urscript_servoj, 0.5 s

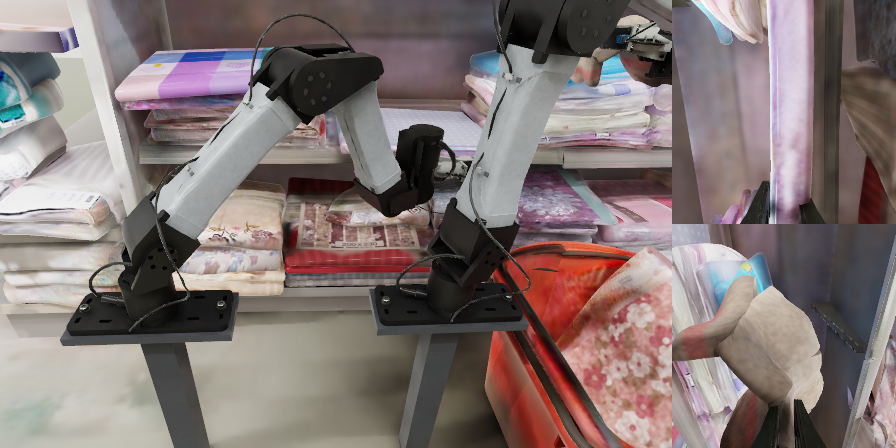R joints -73 96 79 -6 -72 -110, 274 -551 224, 99 0 -12, 12 -2 99, 12. L joints -62 139 74 65 -47 92, 372 -243 -8, 96 -27 -1, 0 4 -100, 18. Camera -415 3 319, 84 -8 -54, -8 -100 3
servoj([-1.2748, 1.6770, 1.3854, -0.0974, -1.2566, -1.9229]) # right
rq_move(221) # right
servoj([-1.0824, 2.4335, 1.2871, 1.1372, -0.8146, 1.5985]) # left
rq_move(204) # left

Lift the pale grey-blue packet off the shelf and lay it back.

rq_move(255) # right
servoj([-1.0877, 2.3793, 1.2755, 1.1388, -0.8147, 1.6582]) # left
rq_move(255) # left
